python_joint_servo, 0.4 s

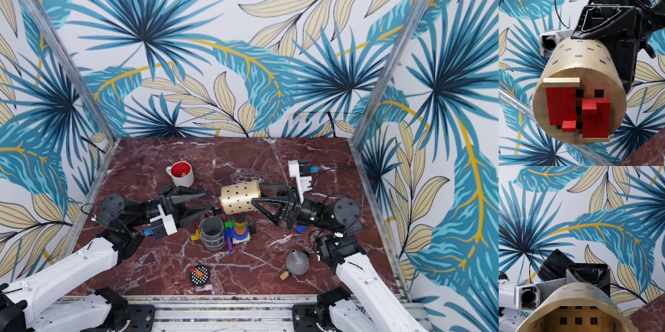R joints 19 48 34 37 -56 52, 196 -91 386, 22 95 21, 83 -7 -55, 65. L joints -29 63 32 52 53 38, 199 36 353, 9 -97 22, -56 -23 -80, 39. Camera -109 -65 883, 62 -1 -78, 0 -100 1
right.servo_j([0.336, 0.836, 0.587, 0.640, -0.979, 0.912])
right.gripper.move(0.065)
left.servo_j([-0.514, 1.091, 0.556, 0.910, 0.929, 0.661])
left.gripper.move(0.039)

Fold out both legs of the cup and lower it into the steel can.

right.gripper.move(0.051)
left.servo_j([-0.583, 1.112, 0.623, 0.832, 0.869, 0.717])
left.gripper.move(0.020)
